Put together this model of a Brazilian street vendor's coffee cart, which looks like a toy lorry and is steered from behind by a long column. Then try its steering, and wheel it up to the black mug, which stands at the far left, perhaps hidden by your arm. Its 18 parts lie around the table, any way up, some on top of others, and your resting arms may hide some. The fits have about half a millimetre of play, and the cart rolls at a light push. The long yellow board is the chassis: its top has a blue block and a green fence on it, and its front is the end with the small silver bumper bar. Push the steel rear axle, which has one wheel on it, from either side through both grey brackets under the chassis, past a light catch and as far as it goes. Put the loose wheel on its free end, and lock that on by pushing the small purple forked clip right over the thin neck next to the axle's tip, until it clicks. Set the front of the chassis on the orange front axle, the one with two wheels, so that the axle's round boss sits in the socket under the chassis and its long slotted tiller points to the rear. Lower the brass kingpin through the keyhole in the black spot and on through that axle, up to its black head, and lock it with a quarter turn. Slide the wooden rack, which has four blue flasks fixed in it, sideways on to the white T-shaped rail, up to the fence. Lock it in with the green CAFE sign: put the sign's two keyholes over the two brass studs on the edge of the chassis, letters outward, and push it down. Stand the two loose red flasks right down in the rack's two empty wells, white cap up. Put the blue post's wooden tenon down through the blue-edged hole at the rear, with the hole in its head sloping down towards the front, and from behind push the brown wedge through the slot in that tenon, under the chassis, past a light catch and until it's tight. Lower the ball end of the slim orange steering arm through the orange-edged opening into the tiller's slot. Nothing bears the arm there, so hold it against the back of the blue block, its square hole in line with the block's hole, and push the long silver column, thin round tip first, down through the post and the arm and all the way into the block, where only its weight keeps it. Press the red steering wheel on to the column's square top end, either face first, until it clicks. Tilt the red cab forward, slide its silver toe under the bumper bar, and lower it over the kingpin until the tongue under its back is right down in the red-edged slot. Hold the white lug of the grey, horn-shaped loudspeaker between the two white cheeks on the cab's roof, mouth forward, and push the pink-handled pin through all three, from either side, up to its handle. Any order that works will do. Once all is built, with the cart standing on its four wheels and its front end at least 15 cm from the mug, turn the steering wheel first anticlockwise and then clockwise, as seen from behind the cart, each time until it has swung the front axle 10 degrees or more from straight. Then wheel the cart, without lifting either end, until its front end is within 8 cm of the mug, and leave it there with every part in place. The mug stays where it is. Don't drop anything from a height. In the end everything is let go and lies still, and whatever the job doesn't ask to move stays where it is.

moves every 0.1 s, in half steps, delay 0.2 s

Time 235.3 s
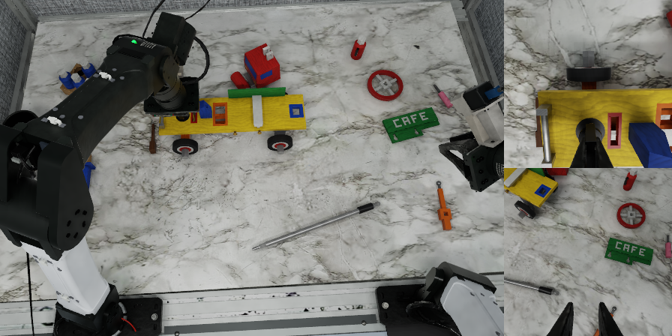C568 R578646320464575556584500554023 L458675356499596528600500504008

L502524501
L502524501
L502524501
L502520501
L500520500
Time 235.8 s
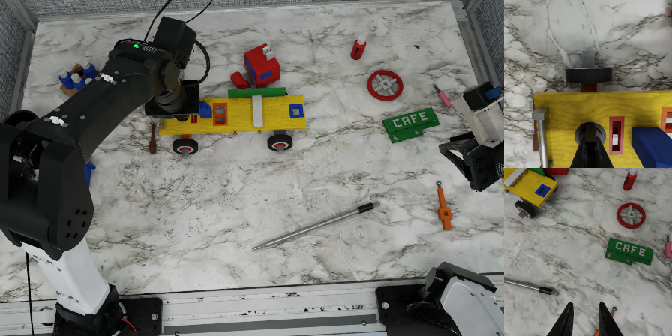C568 R578646320464575556584500554023 L458676356499596528600500504008

L500520500
L502520501
L500520500
L502520501
L502520501
L500520500
L502510501497510501493
L502498501500520500493
L504500500499532502493
L502500501497540501493
L502500501497544501493
L503500499499546502493
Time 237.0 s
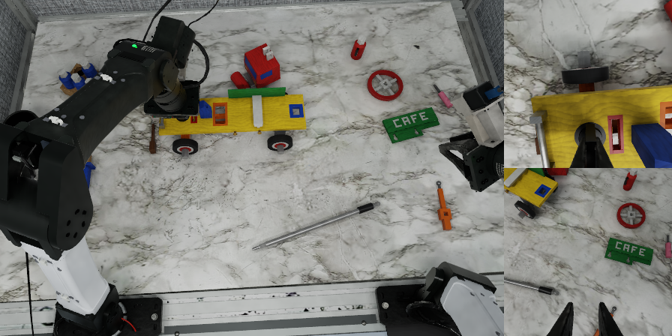C568 R578646320464575556584500554023 L458676356502596528600501492008

L503500499499548502493
L503500499499550502493
L503500499500550500493
L501500498499550502493
L501500498499548502493
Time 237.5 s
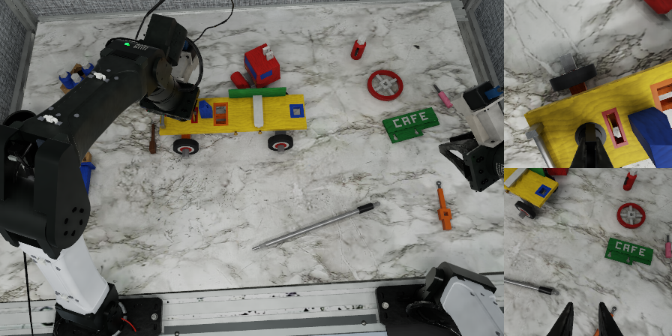C568 R578646320464575556584500554023 L459676356509596526594500465008

L501500498499548502493
L504500497499550502493
L505500498497550501493
L505500498497550501493
L508500497497550501493
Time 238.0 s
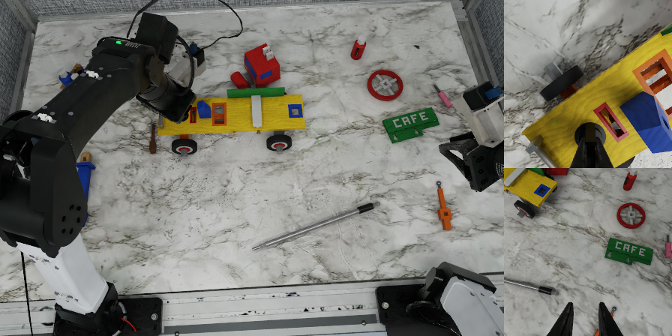C568 R578646320464575556584500554023 L458676356515596523580502440008

L508500497497550501493
L508500497497550501493
L505500498496550500493
L505500498496550498493
L504500497496552498493
